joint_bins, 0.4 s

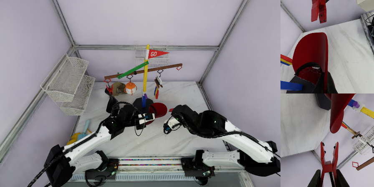R joints 62 65 80 -73 44 -77, 214 -150 317, 79 2 -61, 49 58 65, 26. L joints -44 63 45 -7 24 34, 204 2 239, 30 -87 -39, -92 -15 -36, 4. Camera -130 74 885, 64 -2 -77, -1 -100 1

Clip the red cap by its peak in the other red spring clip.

129 128 124 136 126 127 42 128 128 128 128 128 128 2
